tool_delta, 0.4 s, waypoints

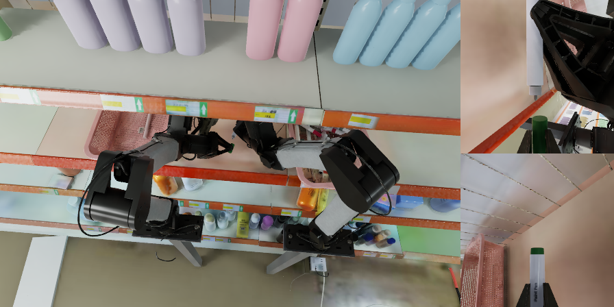R 45 734 521, -33 50 80, 64 74 -19, 12. L 4 739 425, 85 49 19, 53 -82 -22, 13. Camera 844, 1 88 48, 100 -1 0

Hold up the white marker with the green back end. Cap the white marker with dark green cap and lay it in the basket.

R481504494501491499488 L515501500501500501487
